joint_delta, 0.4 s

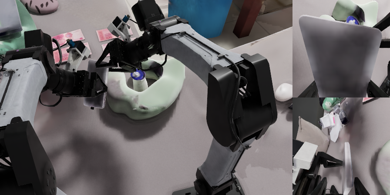R joints 13 95 79 -39 -48 19, 366 31 220, 21 81 -55, 26 -58 -77, 47. L joints -1 88 72 -55 35 19, 332 77 173, 25 -57 -78, -50 -77 40, 76. Camera -111 27 721, 56 -14 -82, -24 -97 0

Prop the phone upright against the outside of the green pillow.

R505511481545509522487 L500500500500500500459
